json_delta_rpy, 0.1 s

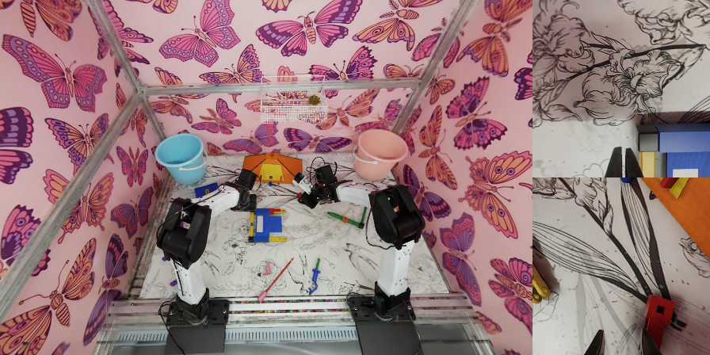R 426 -87 44, 35 51 -79, 78 -62 -5, 24. L 389 158 55, 38 -3 -93, -4 -100 1, 2. Camera -118 65 872, 63 0 -78, -2 -100 -2

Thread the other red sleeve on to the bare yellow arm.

{"right": {"position": {"x": 1.6, "y": -2.6, "z": 0.5}, "rotation": {"roll": -0.2, "pitch": 0.1, "yaw": -1.1}}, "left": {"position": {"x": -0.2, "y": -0.4, "z": -0.2}}}
